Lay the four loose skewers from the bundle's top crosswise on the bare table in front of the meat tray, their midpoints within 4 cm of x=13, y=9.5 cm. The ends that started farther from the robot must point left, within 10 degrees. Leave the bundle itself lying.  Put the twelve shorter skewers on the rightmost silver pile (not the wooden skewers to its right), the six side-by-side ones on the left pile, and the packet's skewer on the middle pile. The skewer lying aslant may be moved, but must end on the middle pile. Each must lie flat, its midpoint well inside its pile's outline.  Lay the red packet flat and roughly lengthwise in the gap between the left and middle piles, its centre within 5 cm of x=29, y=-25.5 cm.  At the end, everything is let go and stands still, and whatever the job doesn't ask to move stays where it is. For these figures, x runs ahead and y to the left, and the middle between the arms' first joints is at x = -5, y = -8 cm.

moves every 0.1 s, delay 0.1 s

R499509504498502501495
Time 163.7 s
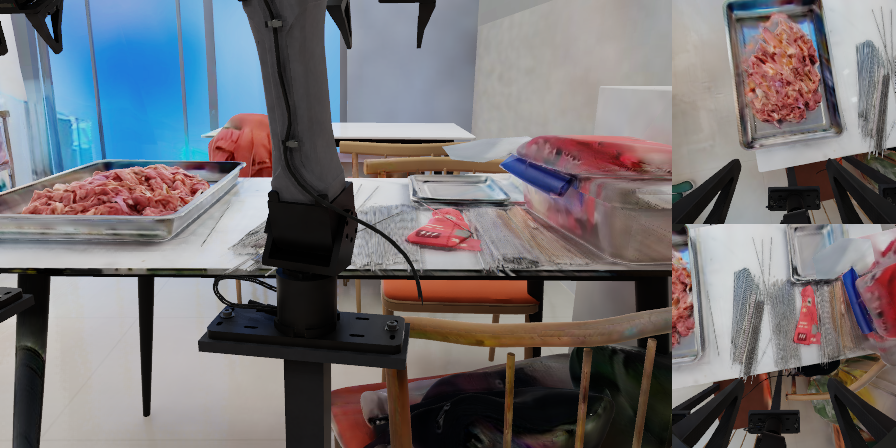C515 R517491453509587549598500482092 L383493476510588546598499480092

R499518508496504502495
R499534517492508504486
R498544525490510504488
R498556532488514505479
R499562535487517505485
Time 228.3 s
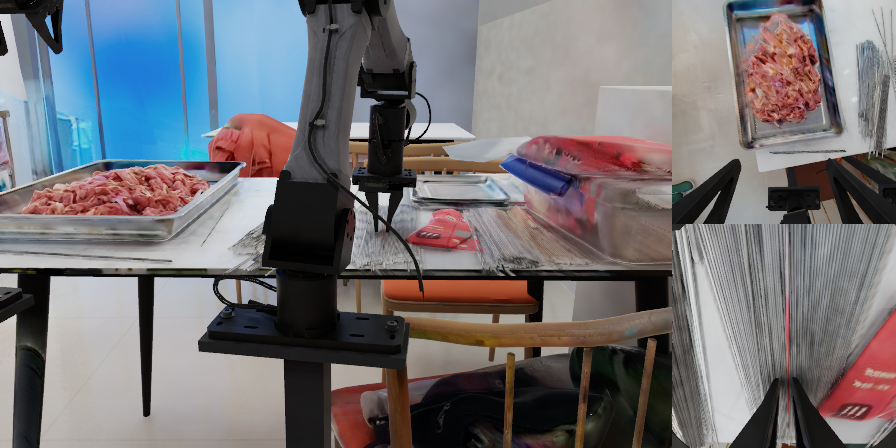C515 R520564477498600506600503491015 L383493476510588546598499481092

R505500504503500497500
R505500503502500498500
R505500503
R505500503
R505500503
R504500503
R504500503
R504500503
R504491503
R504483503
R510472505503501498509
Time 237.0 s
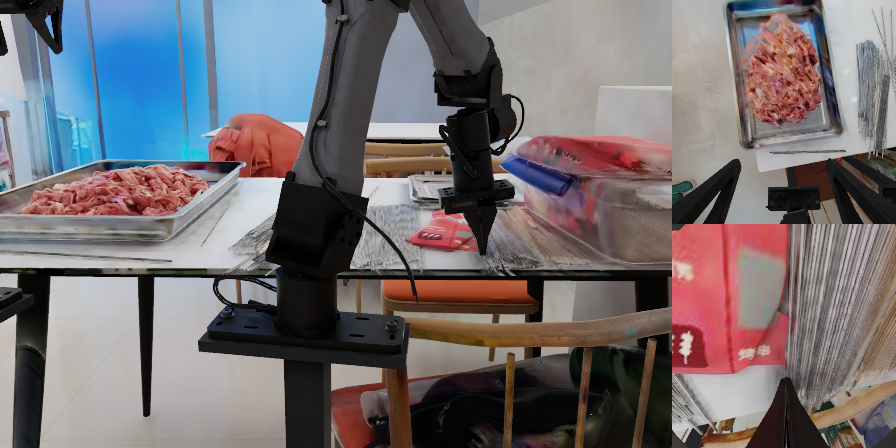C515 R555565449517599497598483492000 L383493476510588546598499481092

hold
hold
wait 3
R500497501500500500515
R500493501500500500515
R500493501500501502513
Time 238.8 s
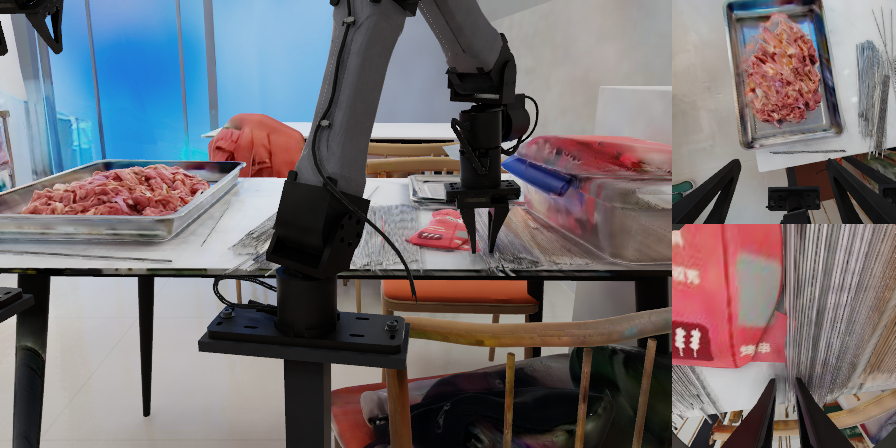C515 R555564449507600498599493489022 L383493476510588546598499481092

R499506501
R499506501
R499506501
R499506501
R499506501
R499506501
R499506501
R499506501500500502494
R499506501500500502494
R498506501
R497506501
R497506501
R497506501
R497507501499500502495
R497507501499500502495
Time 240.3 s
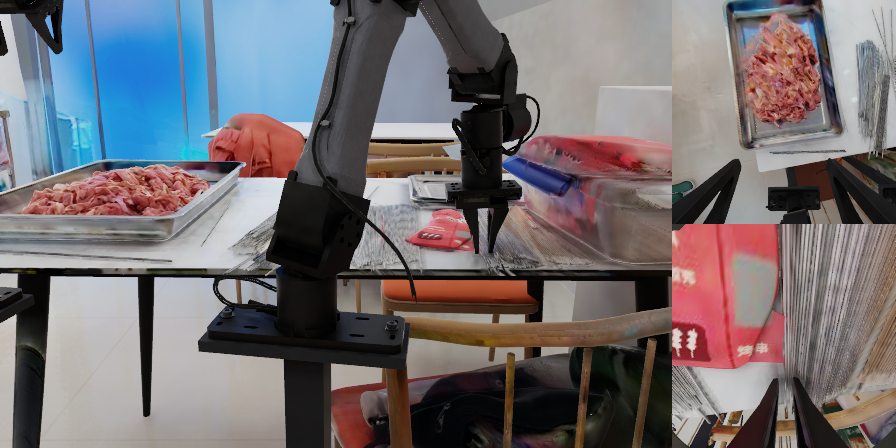C515 R555564449507600498599492489016 L383493476510588546598499481092

R497508501
R496508501
R496508501
R496507501
R496507501
R496506501
R496505501
R496505501
R500500500500500500500
hold
R500499500
R499498500
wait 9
R499490500
R499481501
R497477515505501500518
R495475530510503500518
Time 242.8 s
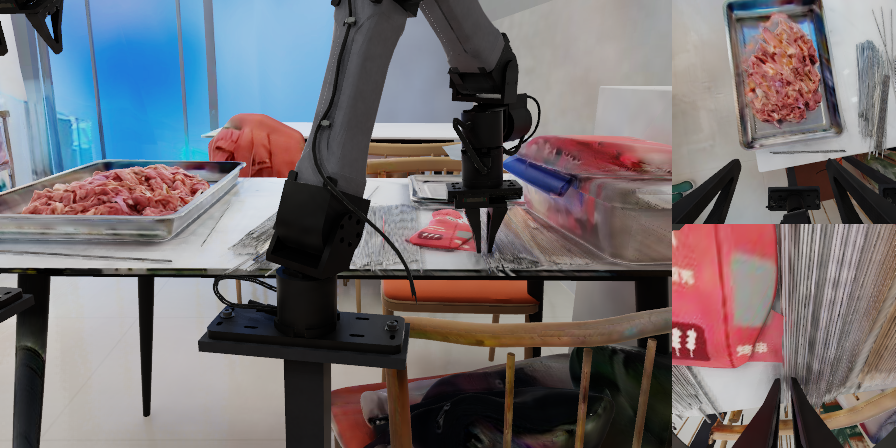C515 R556563449507600498599493488016 L383493476510588546598499481092

R490477550516505501540
R485479566521507502531
R484481575525508502540
R486483577526509501528
R491487569522509501520
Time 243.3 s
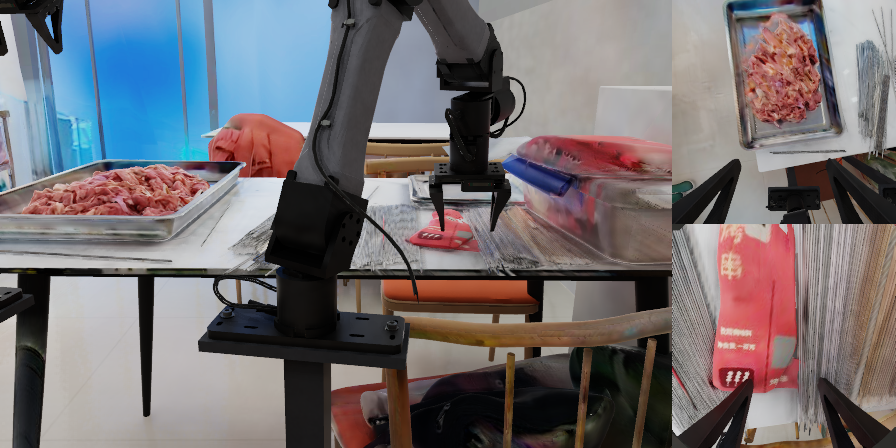C515 R552560466505599514599497484079 L383493476510588546598499481092

R495490563517508500507
R497493552513506499500
R498494543509505499500
R499490530508504499500
R501486522507503498500
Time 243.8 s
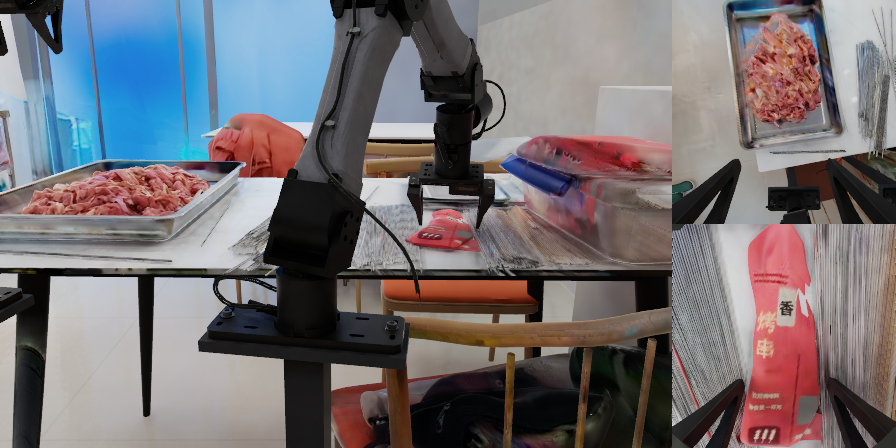C515 R549563482505597525598501478091 L383493476510588546598499481092

R501484516507502498500
R501484515506502498500
R501484515506502498500
R501484514506501498500
R500486512505501498500
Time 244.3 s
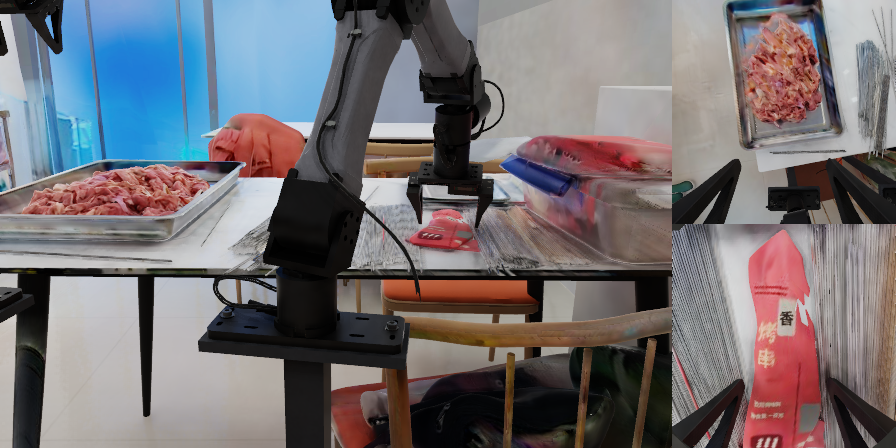C515 R549563484506596527597501477091 L383493476510588546598499481092

R500488509504500499500
R500490505503500499500
R501492503
R501494501
R501494500
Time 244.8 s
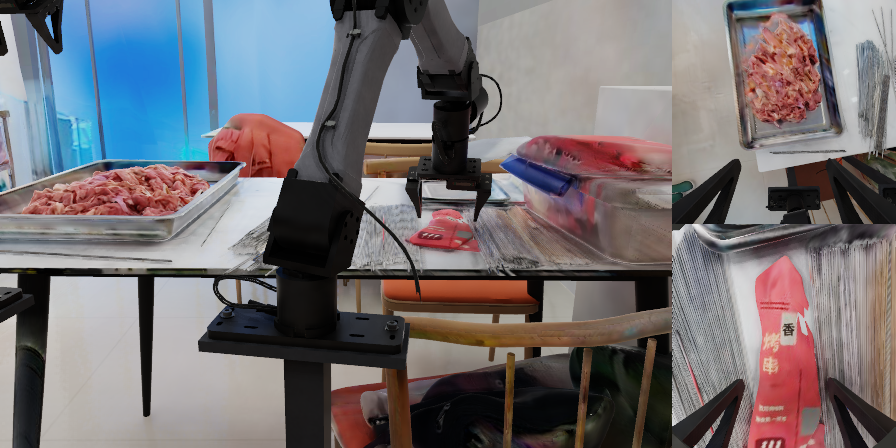C515 R549561487507595530597501476091 L383493476510588546598499481092

R501494500
R500494500
R500495500
R500497500
hold
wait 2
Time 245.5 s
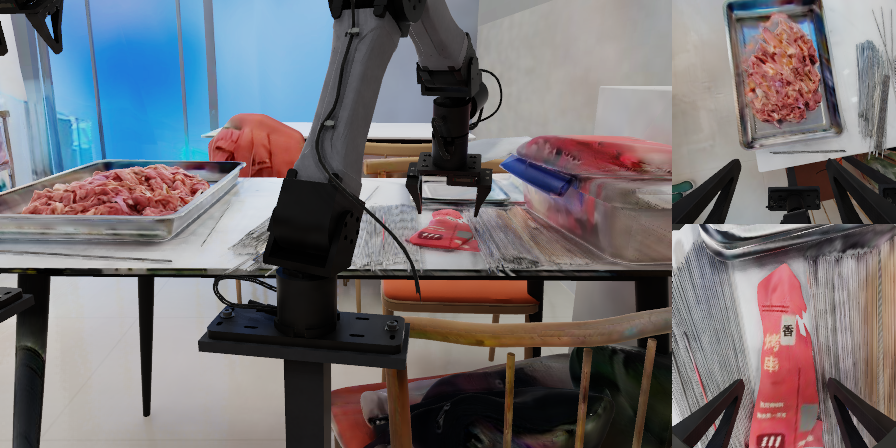C515 R549559487507595531597500476091 L383493476510588546598499481092

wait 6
R500506499
R500511499
R500515499
R499519498
R498523496
R498525495
R498523495497500502500
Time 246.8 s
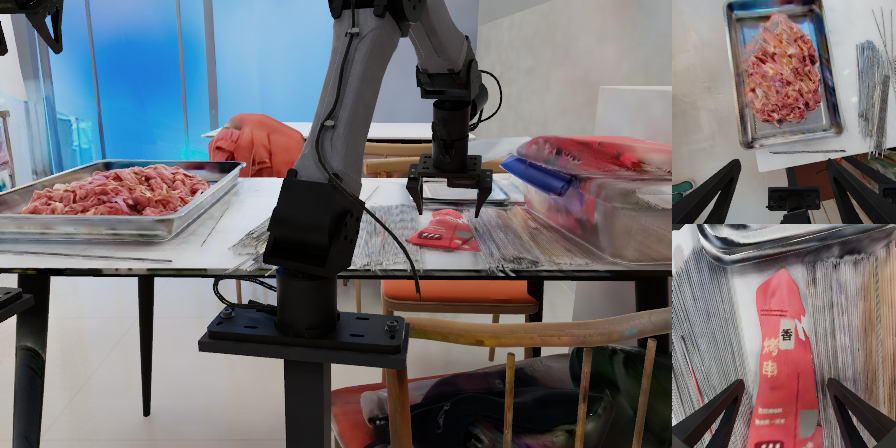C515 R550560488509594533597500476092 L383493476510588546598499481092

R497521495497500502500
R497520494497500502500
R497521494496500502500
R497520493496500502500
R497519494496500502500
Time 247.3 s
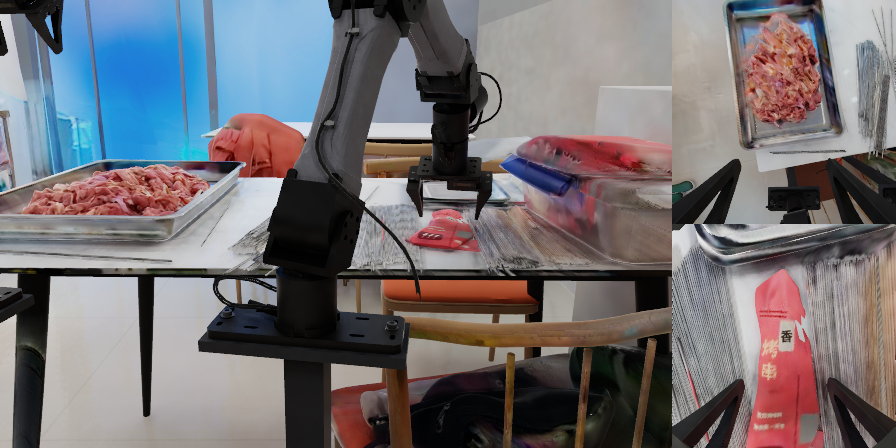C515 R550561489509594534597499476092 L383493476510588546598499481092

R497519494496500502500
R498515495497500502500
R499509497
R499505498
R499506498
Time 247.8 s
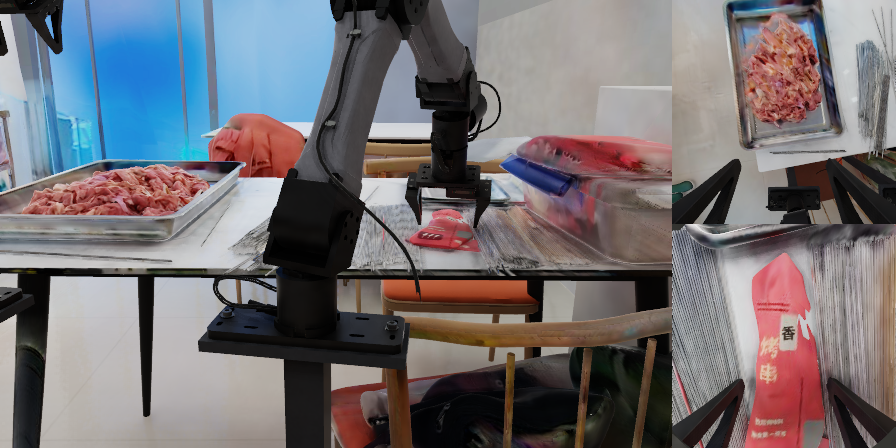C515 R549564488508594532597500476092 L383493476510588546598499481092

R498504498499500502500
R497502498499500504500
R496500498500500505500
R494499498500500506500
R492498499500500507500
R491499499500500507500
R492501499499500505500
R493501499499500504500
R493503499498501504500
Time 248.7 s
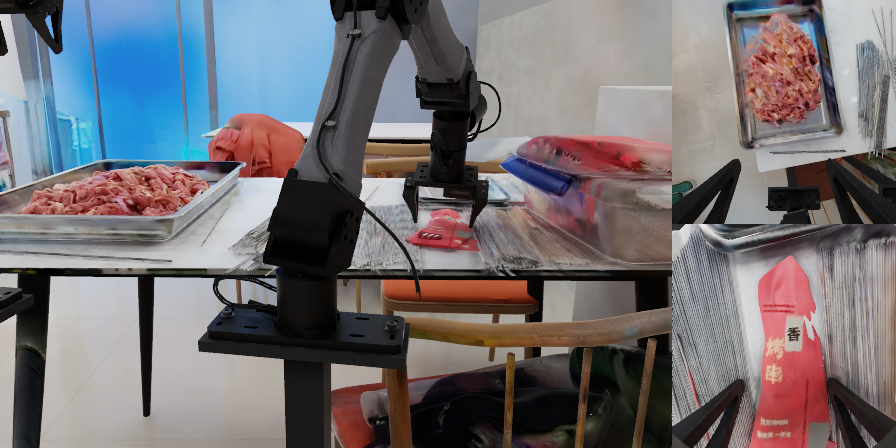C515 R547564489504594534597504478092 L383493476510588546598499481092

R494504498498502503500
R492505500498502503500
R490506501498501503500
R488508501498501503500
R487508501498501503500
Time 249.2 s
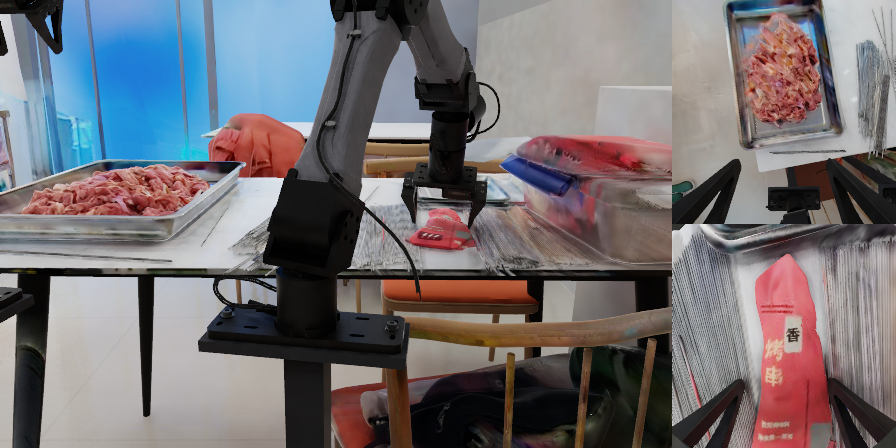C515 R547564489504594534597505477092 L383493476510588546598499481092

R487509500498501503500
R487509499497501503500
R489510497497501503500
R490510496496501503500
R492511494496502503500
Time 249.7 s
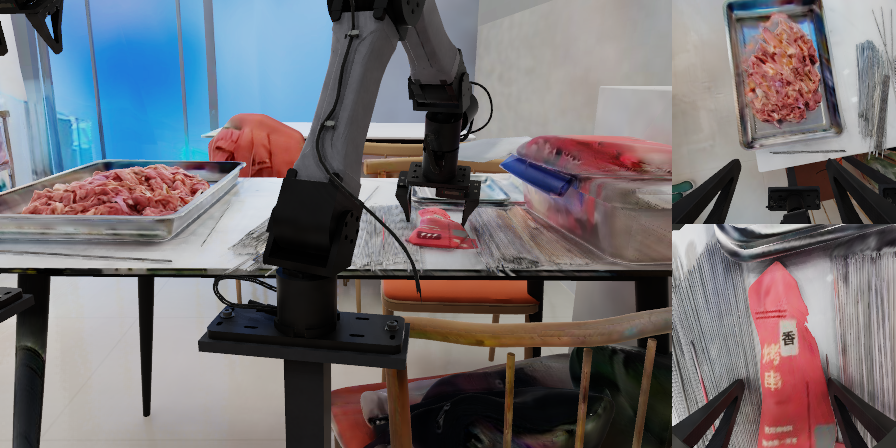C515 R545564491503593535597505478092 L383493476510588546598499481092

R493511495496502502500
R500500500500500500500
hold
hold
hold
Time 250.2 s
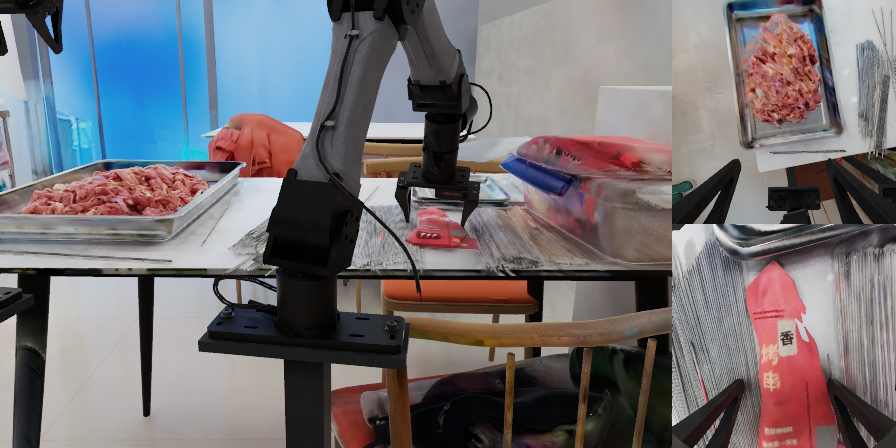C515 R544564491503593535597505477092 L383493476510588546598499481092

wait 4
R500501498498496501500
R500501496496493502500
R500501495496489502500
R500502493496486502500
R498502492496489502495
R499502492496492502495
R499501491496495501494
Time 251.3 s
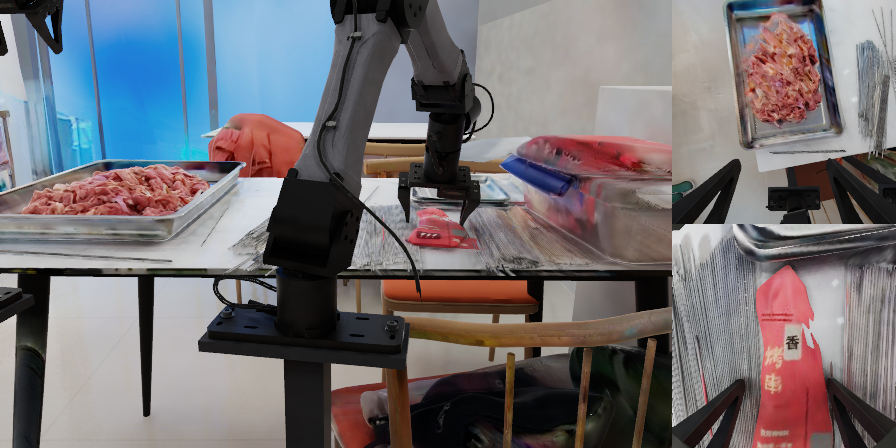C515 R544564492500593536599505488089 L383493476510588546598499481092

R500502491496497501494
R500502491496498502494
R501502491496499502494
R501501492496500501494
R500501494497500501494
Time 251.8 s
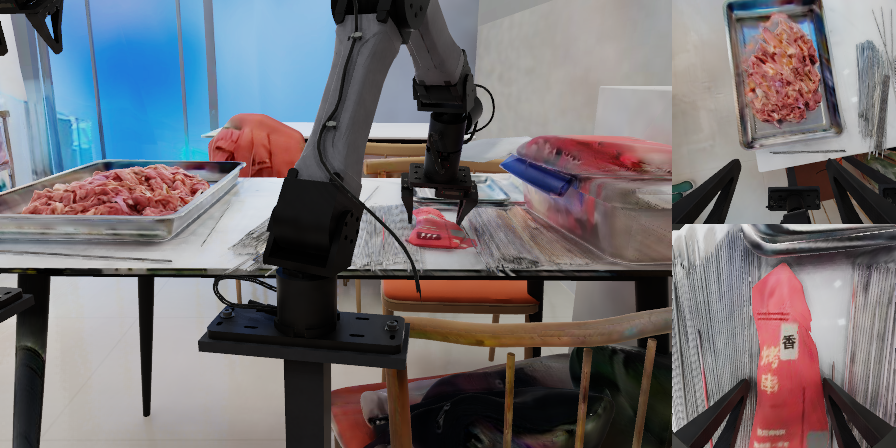C515 R544564491498594535599505492080 L383493476510588546598499481092

R500501496498500501495
R500501497498501501507
hold
hold
R500503500
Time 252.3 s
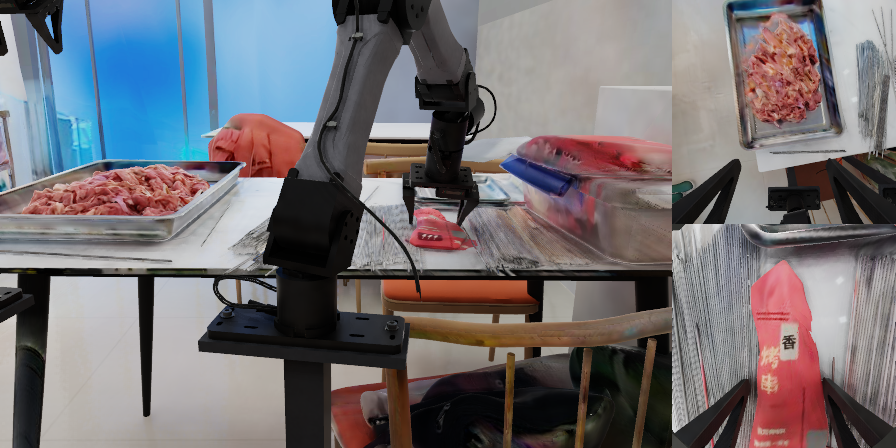C515 R544565490497594533599506492080 L383493476510588546598499481092

R500503500
R500500500500500500500
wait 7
R498493496
R496486492
R488477492
R480469492
R477466496
R479463504504500498500
R485467508506500496500
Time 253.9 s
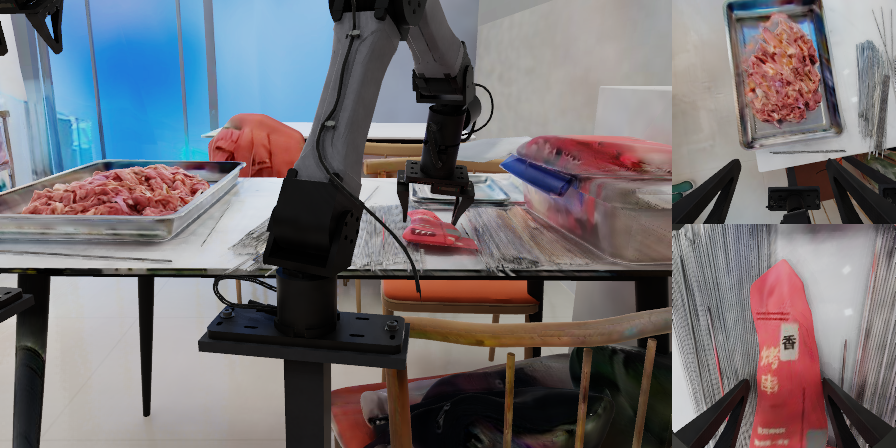C515 R540562486493596527599509491080 L383493476510588546598499481092

R492472508506501496500
R499475507506502496500
R501476508507501496500
R501476509507501495500
R502475510508501495500
